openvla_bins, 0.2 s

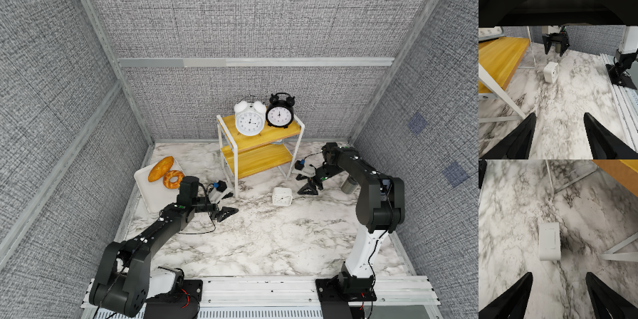R 261 112 909, -65 49 58, 12 -68 72, 76. L -25 165 800, 91 4 42, 29 66 -69, 71. Camera 880, 0 -64 -77

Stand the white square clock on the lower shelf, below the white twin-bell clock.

128 128 128 128 127 128 207 128 128 128 128 128 128 199
